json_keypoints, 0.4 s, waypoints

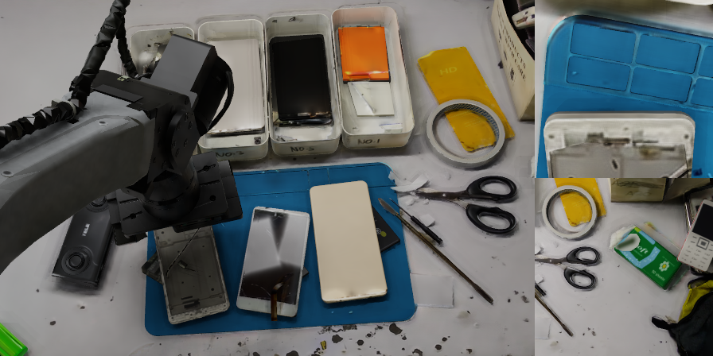R 272 -277 322, 48 0 -87, 0 -100 0, 93. L 305 129 42, 14 4 -99, 24 -97 0, 83. Camera -4 5 704, 48 4 -88, 1 -100 -4
{"right": {"points": [213.8, -276.9, 426.8, 271.9, -220.4, 321.8, 272.1, -333.6, 322.0]}, "left": {"points": [288.6, 124.6, 160.6, 317.4, 79.3, 41.5, 292.4, 179.2, 42.0]}}

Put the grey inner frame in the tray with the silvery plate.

{"right": {"points": [213.8, -276.9, 426.9, 271.9, -220.4, 321.9, 272.0, -333.6, 322.0]}, "left": {"points": [292.3, 127.2, 136.1, 318.4, 82.2, 16.4, 293.9, 181.9, 17.6]}}
